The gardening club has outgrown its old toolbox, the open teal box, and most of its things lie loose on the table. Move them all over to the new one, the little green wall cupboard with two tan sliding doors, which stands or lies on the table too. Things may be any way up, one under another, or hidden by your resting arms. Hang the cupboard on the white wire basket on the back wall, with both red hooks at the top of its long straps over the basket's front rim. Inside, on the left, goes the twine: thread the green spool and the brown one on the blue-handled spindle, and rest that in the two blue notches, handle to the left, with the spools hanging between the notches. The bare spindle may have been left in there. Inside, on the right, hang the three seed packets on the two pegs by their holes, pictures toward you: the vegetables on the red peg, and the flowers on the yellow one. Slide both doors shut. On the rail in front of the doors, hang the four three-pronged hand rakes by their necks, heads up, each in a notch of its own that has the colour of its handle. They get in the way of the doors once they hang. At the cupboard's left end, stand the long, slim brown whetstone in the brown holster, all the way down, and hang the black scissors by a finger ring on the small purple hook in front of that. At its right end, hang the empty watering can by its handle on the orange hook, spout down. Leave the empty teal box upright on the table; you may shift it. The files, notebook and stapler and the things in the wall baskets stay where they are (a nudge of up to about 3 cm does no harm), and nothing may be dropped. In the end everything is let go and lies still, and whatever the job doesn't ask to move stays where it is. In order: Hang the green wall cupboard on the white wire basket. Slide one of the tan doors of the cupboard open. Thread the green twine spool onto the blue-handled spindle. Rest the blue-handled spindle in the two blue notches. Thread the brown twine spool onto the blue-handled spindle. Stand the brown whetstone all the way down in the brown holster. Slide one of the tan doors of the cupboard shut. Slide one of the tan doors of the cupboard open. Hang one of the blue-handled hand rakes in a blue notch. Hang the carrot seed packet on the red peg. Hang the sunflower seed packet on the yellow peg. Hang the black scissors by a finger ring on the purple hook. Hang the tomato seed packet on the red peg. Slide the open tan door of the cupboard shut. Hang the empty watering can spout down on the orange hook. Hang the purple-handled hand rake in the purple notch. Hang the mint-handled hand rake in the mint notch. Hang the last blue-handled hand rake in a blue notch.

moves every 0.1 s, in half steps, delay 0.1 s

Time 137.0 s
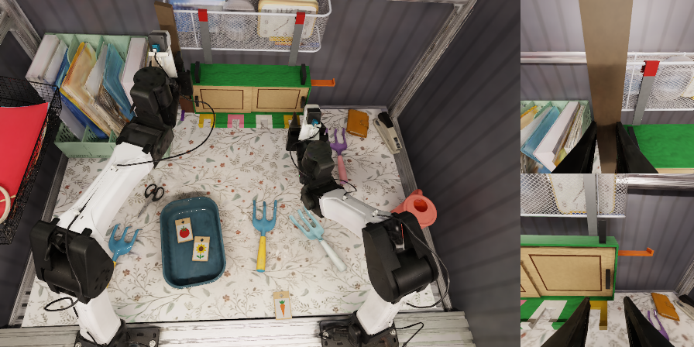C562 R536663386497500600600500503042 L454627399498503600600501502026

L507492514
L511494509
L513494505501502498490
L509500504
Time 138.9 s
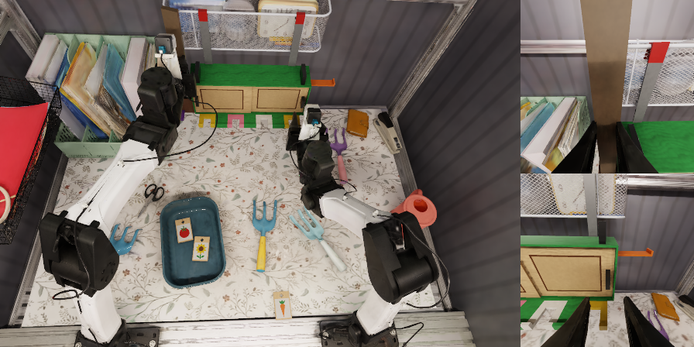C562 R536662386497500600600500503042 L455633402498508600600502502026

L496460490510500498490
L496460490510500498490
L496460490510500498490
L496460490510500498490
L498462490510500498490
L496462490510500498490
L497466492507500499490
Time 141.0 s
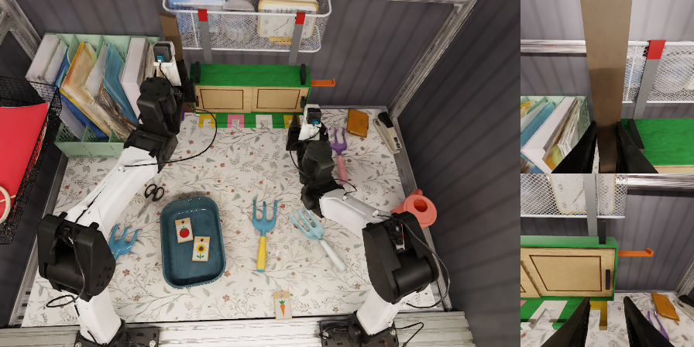C562 R536662386497500600600500503042 L454634400498502600600500502026

L499520497
L501522498
L501522498
L501524498
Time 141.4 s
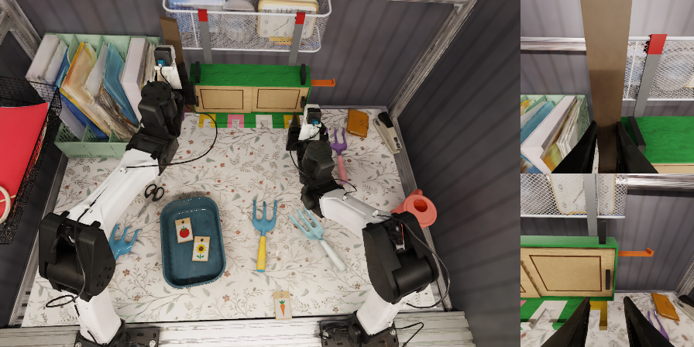C562 R536662386497500600600500503042 L454636400498501600600500502026

L501524498
L501522498
L501520498
L501516498
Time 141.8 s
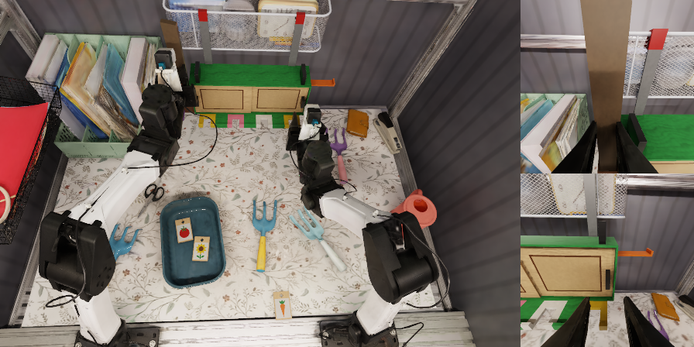C562 R536662386497500600600500503042 L454637400498501600600499502026

L501516498
L501516498
L501516498
L500514500
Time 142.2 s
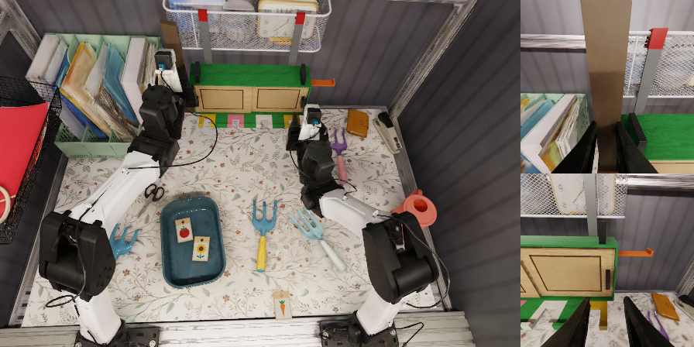C562 R536662386497500600600500503042 L454638400498500600600499502026

L502506501
L502504501
L502504501
L500504500
L502504501
L500504500
L500504500
L500504500
L500504500
L500504500
hold
hold
L500504500
L500504500
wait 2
L500504500
hold
R500500500502500501480 L500504500498500499516
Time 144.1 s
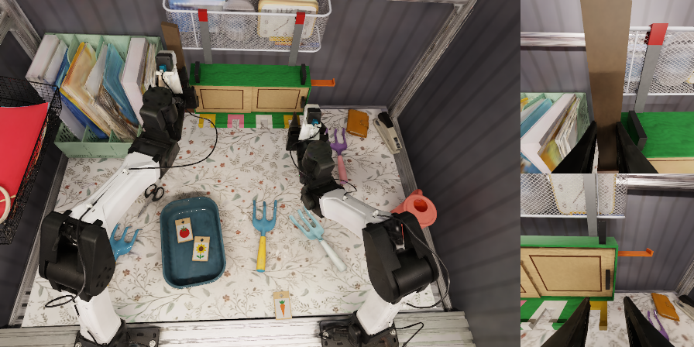C562 R536662386497500600600500503042 L455639400499501600600500501026

R500500500500500500480 L500504500498500499516
R500500500500500500489 L501504498498500499515
L502512501
L505522493493500501500
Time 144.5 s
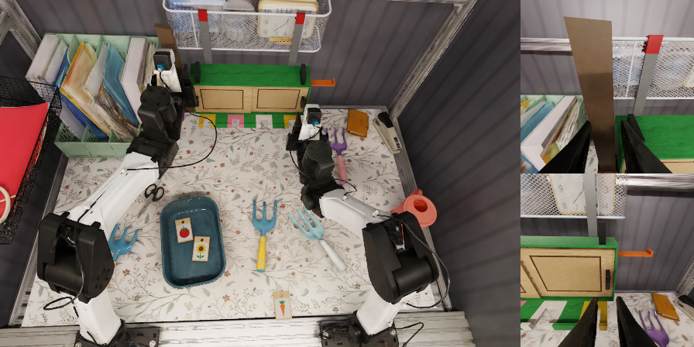C562 R536662386497500600600500503022 L454636399499498600600499501041

L508524482493500501500
L506524459493500501500
L503514441
L508504430
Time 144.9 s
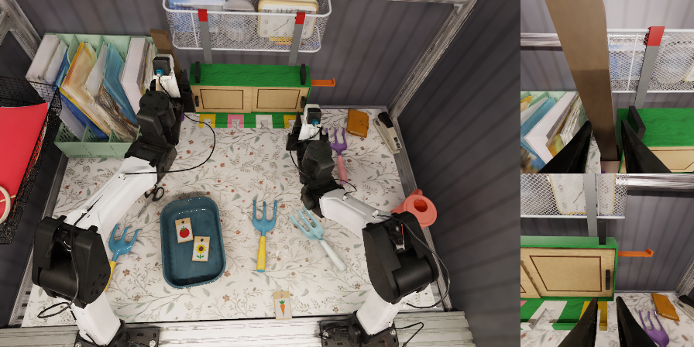C562 R536662386497500600600500503022 L454639395499501600600500501041

L508498428
L491516433491498501500
L472540436477496503500
L465556444468496504500
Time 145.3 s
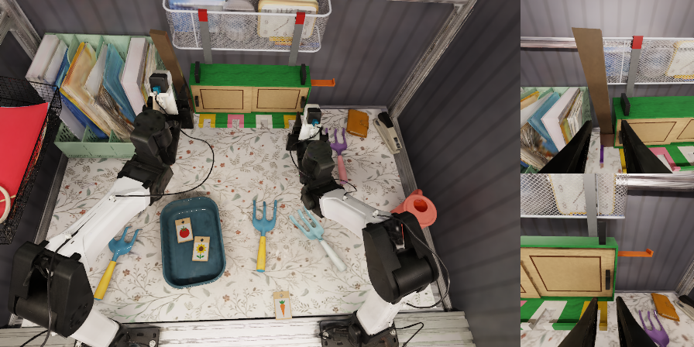C562 R536662386497500600600500503022 L454638383501502600600500499041

R502500512 L466572442460498507500
R505500524502500501500 L462588441453498509500
R504500532 L464598442450500510500
R502512538 L467600439449502509500
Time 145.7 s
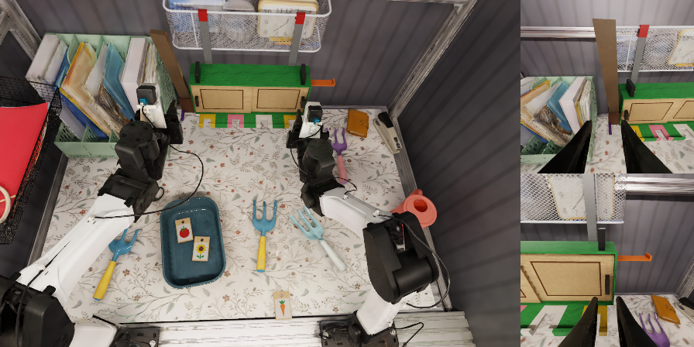C562 R537659387498497600600501502022 L449641373500513599600501500041

R496528542 L469602435447502508500
R490538539493498497500 L470600436449502509500
R489538532493496497500 L467600432449502509500
R489540526491496496500 L467602428446504510500
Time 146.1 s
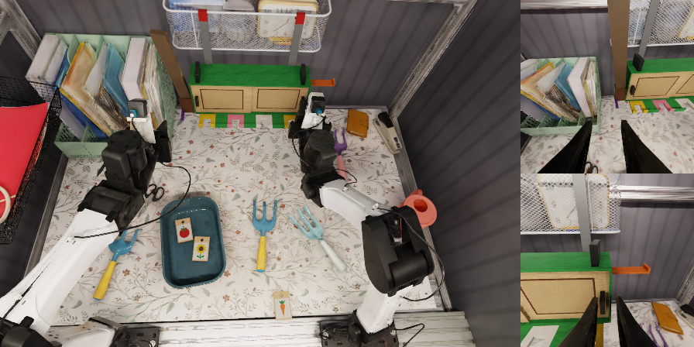C562 R538656392500494600600502500022 L444648364500529596600503499041

R489540521491496496500 L466600430447502508500
R482540516491496496500 L466600425447504508500
R474542511491496496500 L466602421447504508500
R471544507489496495500 L468600422447504508500
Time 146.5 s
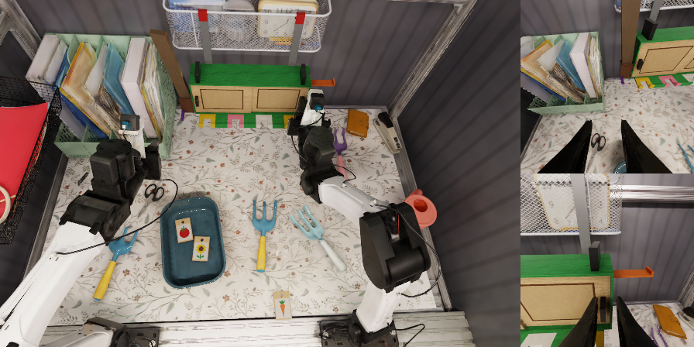C562 R538656395500494600600502500022 L438657354501547588600505497041

R462542508490496498500 L468596420446504510500
R452540510490496498500 L467594417446504510500
R450542510491496496500 L465592416448504511500
R450544510489498495500 L465592412448506511500
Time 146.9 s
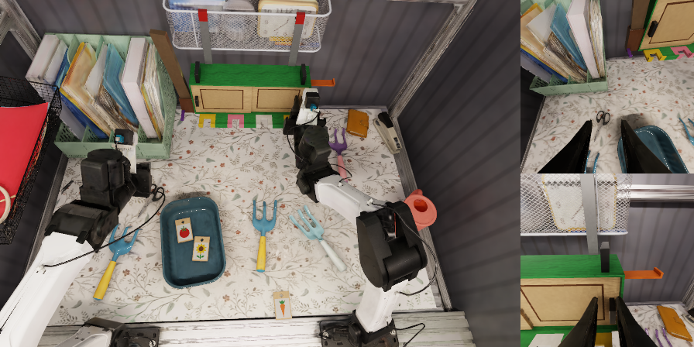C562 R534656395499494600600502502022 L433665344500563578600506495041

R448546506489498495500 L466590410446506510500
R446544506489500495500 L467588413448506511500
R442546504491498496500 L467586408446508510500
R444546505491500496500 L466586406446508510500
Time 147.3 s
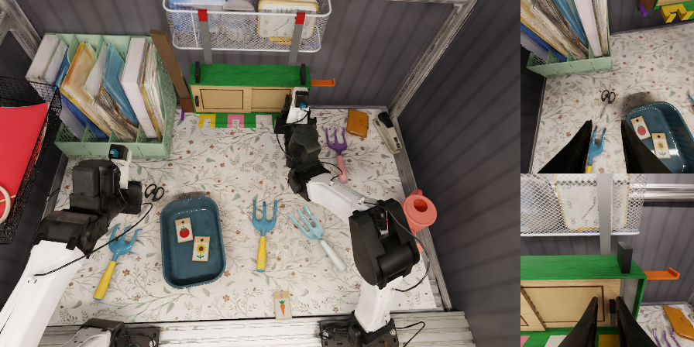C562 R528656395498494600600502502022 L427674333499576565599508493041

R446546504489500495500 L467582406447508508500
R446544504489500495500 L468580404447508508500
R446544504489500495500 L467580402447508508500
R446544504489500495500 L469576403448508506500
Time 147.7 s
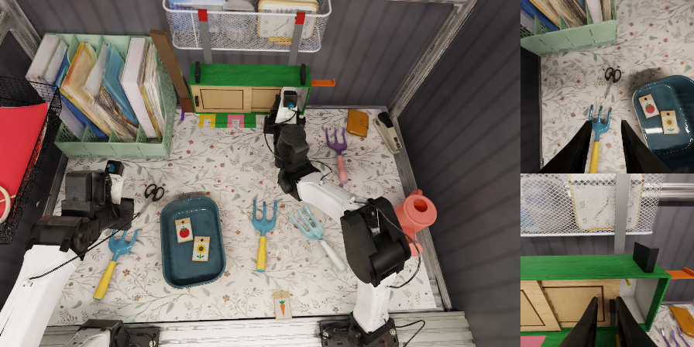C562 R521656395499494600600503502022 L421682323497586551599509490041

R445546503491498496500 L470574401448508506500
R445546503492498494500 L471572399446508506500
R445546503492498494500 L471570399448508506500
R446546504490500494500 L469568396446508506500
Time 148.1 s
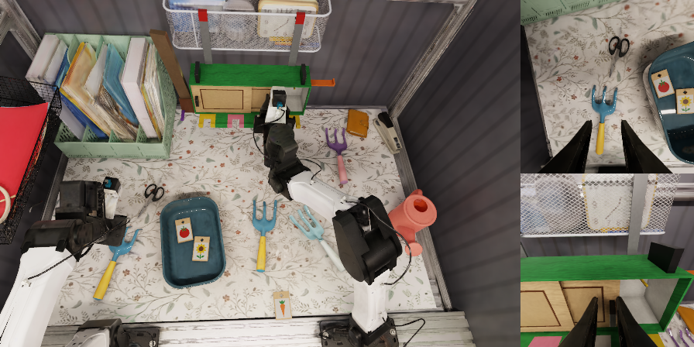C562 R514656395498494600600503502022 L416690313495594534599510488041

R446546504490500494500 L471566397446508506500
R451546503490500494500 L472562402448508504500
R462548504490498494500 L482550419455508503500
R466548503490498494500 L484544424457508504500
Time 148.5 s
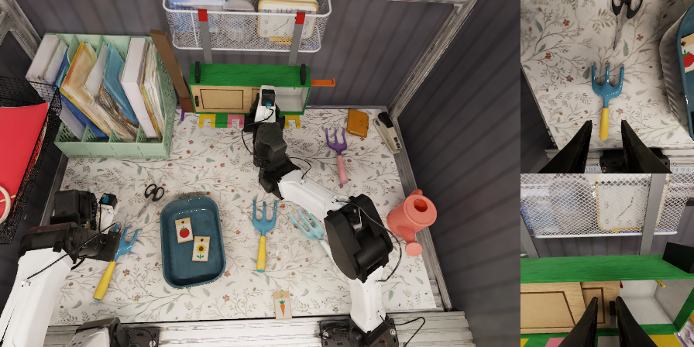C562 R508655395499494600600504502022 L411698302493598519598510485041

R470548505490498494500 L485540431460508503500
R468548504490498494500 L485540431460506503500
R467548501490498494500 L487536432461504501500
R469548502490498494500 L491532438462504502500
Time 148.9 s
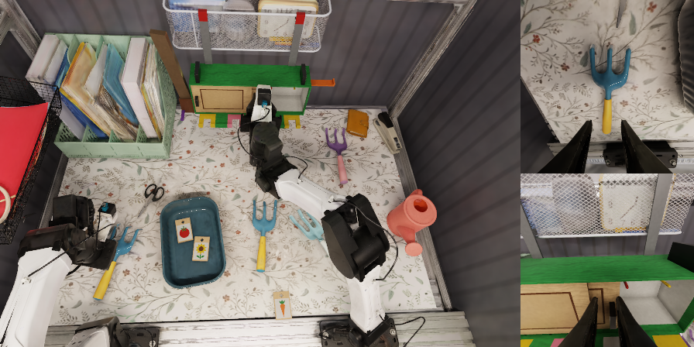C562 R506655395499494600600504501022 L408701298492599511598510482041

R471550503490498492500 L492528440465504501500
R471550503492498492500 L494528441467504501500
R473550502490498492500 L493526443468504500500
R477550503490498494500 L495524444468504500500
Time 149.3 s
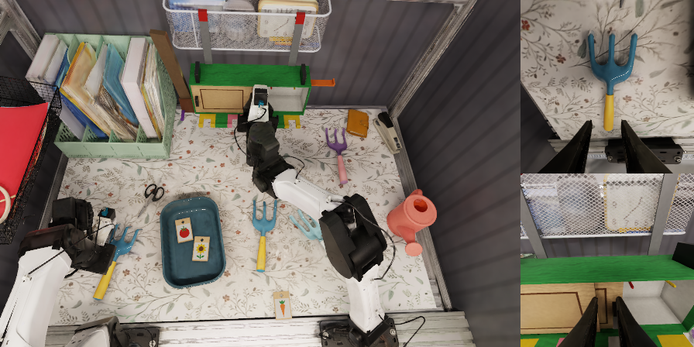C562 R504655395499494600600504501022 L407704295491599506598510481041

R477550503490498494500 L496522446468504500500
R479550504490498492500 L499520450470504498500
R481550505492498492500 L502518453472502499500
R481550503492498492500 L503516456473502497500
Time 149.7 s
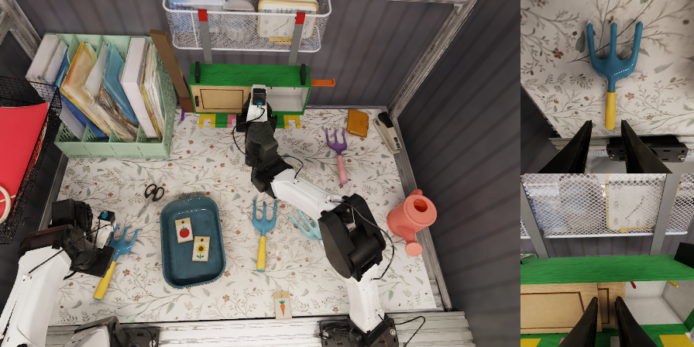C562 R504655395499494600600504501022 L406705293490599503598510480041

R481550503492498494500 L503514456473502497500
R481550503492498494500 L505514457475502498500
R483550504490498492500 L505514457475502498500
R490550504489498491500 L505510463477502497500
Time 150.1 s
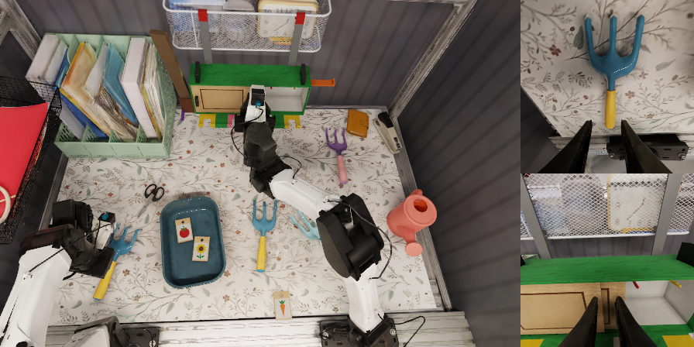C562 R503655395499493600600504502022 L406705292490599501597510480041

R496548505489500491500 L503506471484502498500
R498548504489500491500 L503502482490500498500
R498546504489500491500 L501498492
R500544504488500493500
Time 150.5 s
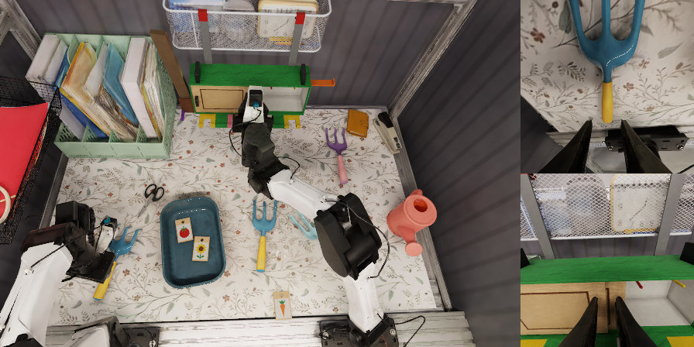C562 R501655395498492600600505502022 L406707288491599493597507478041

R501544503488500493500
R501544503488500493500
R501544503488500493500 L498500504
R501544503488500493500 L498500504
R500544504488500493500 L498500504
R500544504488500493500 L500500504
R501544503488500493500
R501544503488500493500
R501544503488500493500 L498524499487500499506
R501544503488500493500 L498544495477498497506
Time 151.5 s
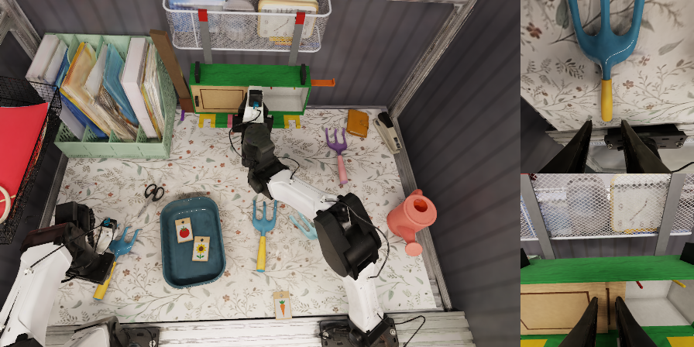C562 R501655395498492600600505502022 L406707287491599491597507479041

R501544503488500493500 L496554494474498496500
R501544503488500493500 L495548496479496498500
R500544504488500493500 L494540498486496498500
R501544503488500493500 L494534493487496499500
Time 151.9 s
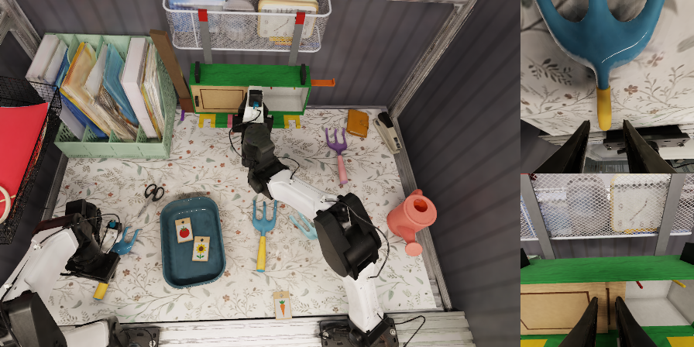C562 R501655395498492600600505502022 L406714287494597477598501479046

R501544503488500493500 L494528493489498500500
R498544504488500493500 L497524492491498501500
R494544504488500493500 L498522490492500499500
R490544504488500493500 L498522488492498499500
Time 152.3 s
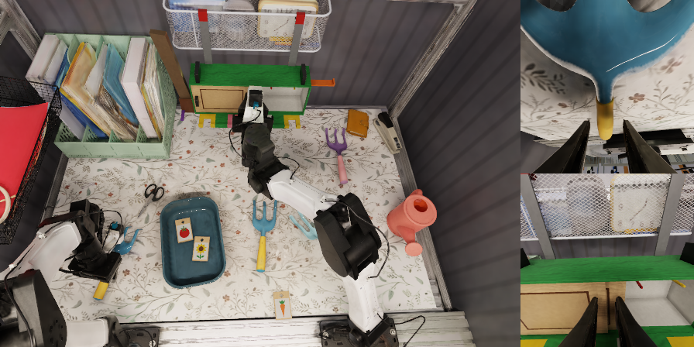C562 R501655395498492600600505502022 L405718286495596473598499480046

R488544504488500493500 L498520488490498498500
R490544502486502492500 L500520489492500499500
R497544503486502492500 L499514491494500500500
R500544504486502492500 L499508493
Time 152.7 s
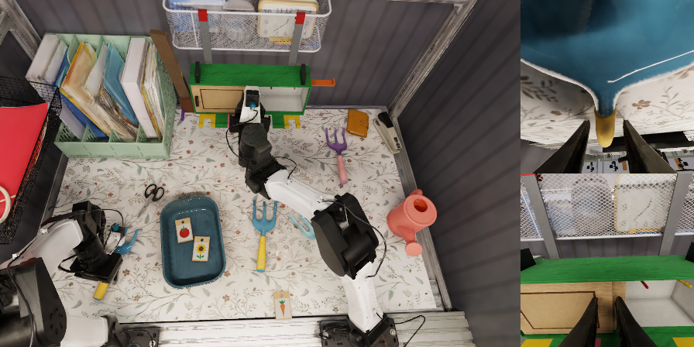C562 R499655395497491600600505503022 L405721285497595469598497481046

R502544505486502492500 L499504493
R502544505486502492500 L499504491
R500544504488502493500 L501504492
R500544504488500493500 L501502492
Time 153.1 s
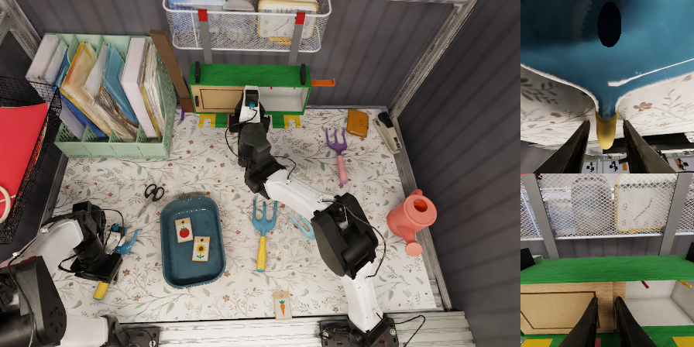C562 R499655395498492600600505503022 L405722285497595469598497481046

R501544503488500493500 L500502494
R503544503488500493500 L500500496
R501544503488500493500 L500500496
R500544504488500493500 L500500496
R501544503488500493500 L500500496
R501544503488500493500 L500500496
R500544504488500493500 L500500496
R503544503488500493500 L500500496
R501544503488500493500 L502500496
R500544504488500493500 L502500496
R501544503488500493500 L502500496
R501544503488500493500 L502500496
R500544504488500493500 L502500496
R500544504488500493500 L502500496
R501544503488500493500 L502500496
R503544503488500493500 L502500496
R500544504488500493500
R500544504488500493500 L502500496
R503544503488500493500 L500500496
R504544486488500493500 L500500496498500499460
R507546468488500493500 L500500496498500499460
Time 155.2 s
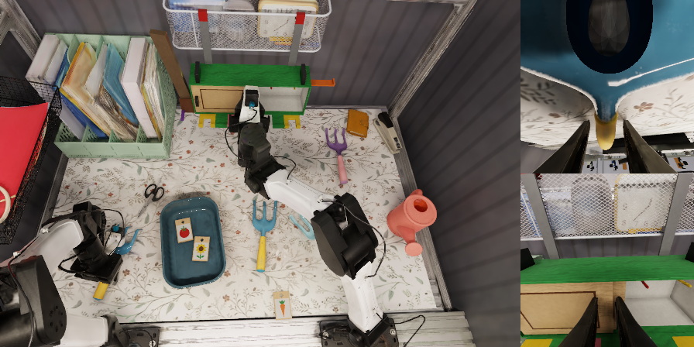C562 R499655395498492600600505502022 L405722285497595468598497481046

R509546452488500493500 L502500496498500499474
R513544443486502492500 L500500496498502499478
R519542432479502493500 L500500496498502499478
R527490420482500506500 L500500496498502499478
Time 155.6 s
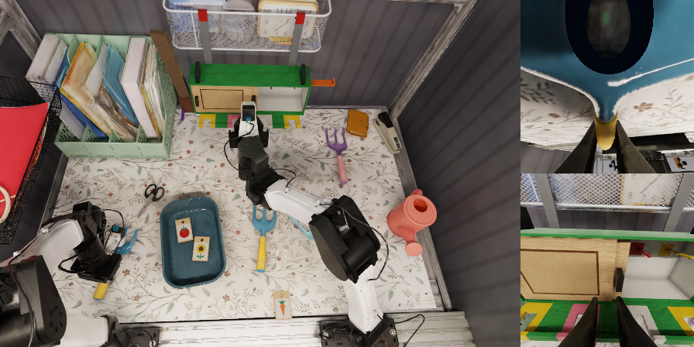C562 R499668389497502600600497503022 L405722285497595468598497481023

R529464408482500512500
R524458432488500512500
R523456434489502515500
R525458430489502517500
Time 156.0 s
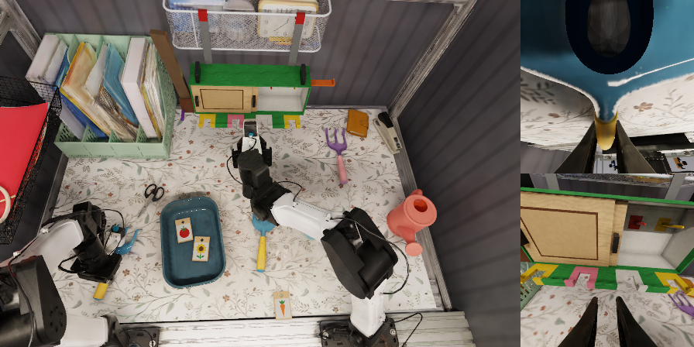C562 R501675377495518598600494506022 L405722285497595468598497481023

R529466415482502516500
R522448436492502518500
R522450436492502518500
R527462431489504517500
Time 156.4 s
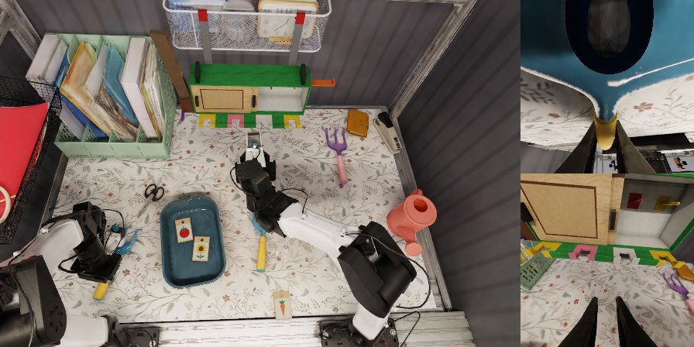C562 R503678366495531595600495507022 L405722285497595468598497481023

R528476416480502516500
R520462437489502517500
R520464437489502517500
R520474430484502517500
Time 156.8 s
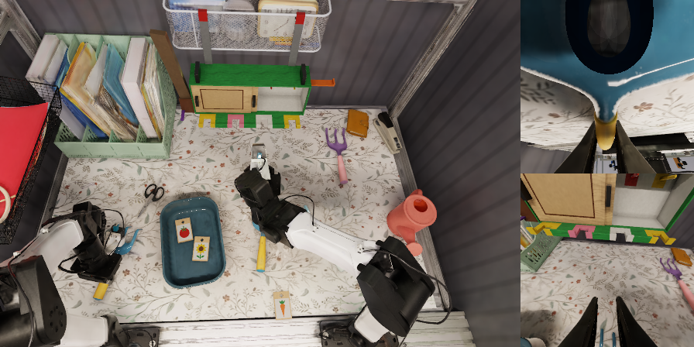C562 R506681356495543590600496508022 L405722285497595468598497481023

R523486414479500515500
R514474434487500516500
R516478435486500518500
R517484429482500518500
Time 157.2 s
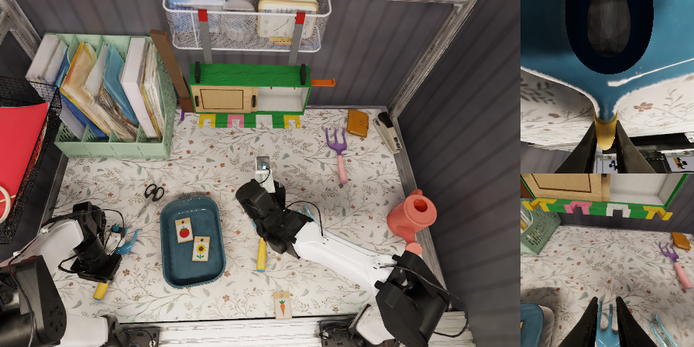C562 R509684345495554584600497508022 L405722285497595468598497481023

R518492414478498517500
R512480436486500518500
R512482436484500517500
R516490431480500516500
